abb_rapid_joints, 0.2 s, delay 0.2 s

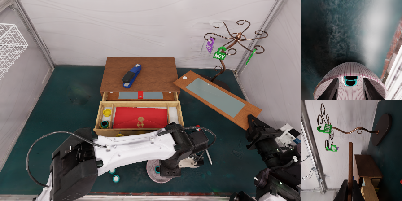R joints -37 33 15 13 -43 84, 266 -365 218, 99 8 -8, -7 -6 -100, 6. L joints -69 125 102 -67 0 20, 148 -85 54, -1 2 -100, -100 -2 1, 37. Camera -20 -4 688, 61 -3 -79, 0 -100 3
T_ROB_R: MoveAbsJ [-37.2,33.3,14.7,13.3,-43.0,83.9], vmax, fine, tool0;
T_ROB_R: g_MoveTo 5.9;
T_ROB_L: MoveAbsJ [-68.9,124.8,101.6,-67.2,0.2,19.7], vmax, fine, tool0;
T_ROB_L: g_MoveTo 37.1;

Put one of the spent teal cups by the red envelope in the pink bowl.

T_ROB_R: g_MoveTo 0.0;
T_ROB_L: MoveAbsJ [-68.9,124.4,101.8,-66.6,0.1,20.0], vmax, fine, tool0;
T_ROB_L: g_MoveTo 37.7;
